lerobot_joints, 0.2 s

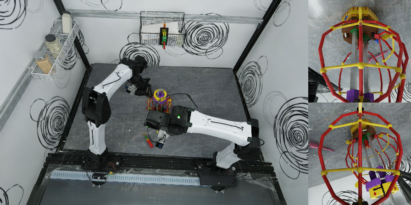R joints 77 88 89 -78 34 -88, 157 -23 251, 59 5 -81, 24 94 23, 5. L joints -25 113 106 -75 29 -104, 333 61 189, -9 -49 -87, 98 -21 2, 4. Camera -197 24 930, 55 1 -84, 4 -100 1
{"right_j1.pos": 77.1, "right_j2.pos": 88.4, "right_j3.pos": 89.2, "right_j4.pos": -78.4, "right_j5.pos": 34.1, "right_j6.pos": -88.5, "right_grip.pos": 5, "left_j1.pos": -25.4, "left_j2.pos": 113.5, "left_j3.pos": 106.4, "left_j4.pos": -75.0, "left_j5.pos": 28.8, "left_j6.pos": -104.5, "left_grip.pos": 5}

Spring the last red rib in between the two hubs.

{"right_j1.pos": 77.1, "right_j2.pos": 88.4, "right_j3.pos": 89.2, "right_j4.pos": -78.4, "right_j5.pos": 34.1, "right_j6.pos": -88.5, "right_grip.pos": 0, "left_j1.pos": -25.5, "left_j2.pos": 114.7, "left_j3.pos": 107.3, "left_j4.pos": -75.6, "left_j5.pos": 27.5, "left_j6.pos": -104.4, "left_grip.pos": 0}
